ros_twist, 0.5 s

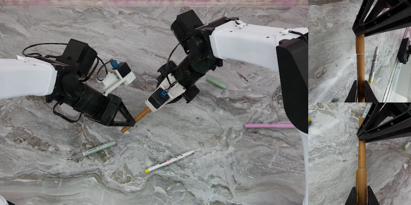R 319 2 65, -17 59 -79, 63 68 38, 16. L 260 71 67, -8 -74 -67, -52 -54 66, 10. Camera -111 0 724, 54 2 -84, 2 -100 -1

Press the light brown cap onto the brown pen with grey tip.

right_twist: {linear: {x: 0.001, y: 0.000, z: 0.001}, angular: {x: 0.00, y: 0.00, z: 0.00}}
right_gripper: {position: 0.000}
left_twist: {linear: {x: 0.002, y: 0.002, z: 0.000}, angular: {x: 0.01, y: 0.00, z: 0.01}}
left_gripper: {position: 0.031}
